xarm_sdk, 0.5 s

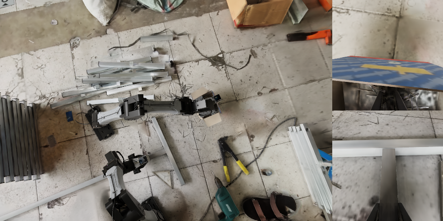R 120 -18 32, 81 -15 -57, -18 -98 0, 25. L 570 44 60, 67 -11 -74, -16 -99 1, 16. Camera 229 -34 1169, 11 16 -98, 84 -54 0
right.set_servo_cartesian([120.2, -18.5, 32.1, 179.6, -55.5, -9.9])
right.set_gripper_position(222)
left.set_servo_cartesian([570.3, 43.6, 59.6, 179.4, -42.5, -8.8])
left.set_gripper_position(145)

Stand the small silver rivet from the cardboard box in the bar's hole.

right.set_servo_cartesian([119.2, -20.1, 27.1, 179.3, -54.1, -10.3])
right.set_gripper_position(0)
left.set_servo_cartesian([553.7, 47.6, 54.4, 180.7, -40.8, -9.2])
left.set_gripper_position(141)
